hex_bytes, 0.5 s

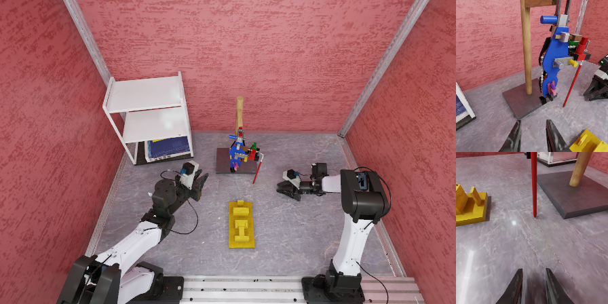R 241 877 508, -87 43 24, 26 0 96, 25. L -89 683 452, 57 14 81, 82 0 -57, 26. Camera 901, 1 77 63, 100 -1 0

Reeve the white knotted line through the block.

8157DC62E7F47F37F8B7B800800800800800800B62
